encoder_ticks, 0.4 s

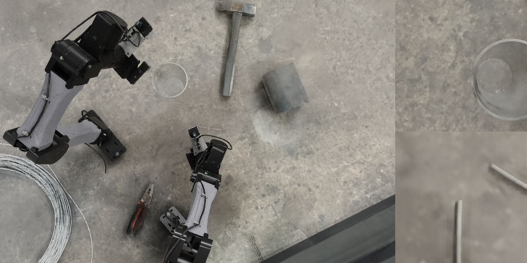R joints 29 91 38 -14 -19 -38, 242 -27 14, 15 47 -87, 94 -33 -2, 16. L joints 11 77 98 -84 5 10, 274 273 313, 45 1 -89, 0 -100 0, 92. Camera 241 -27 1134, 3 4 -100, 76 -65 0
2378,3084,2485,1887,1833,1618,16,2177,2921,3168,1087,2110,2163,92

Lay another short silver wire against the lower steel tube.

2379,3057,2504,1837,1833,1619,0,2177,2921,3168,1087,2110,2163,92
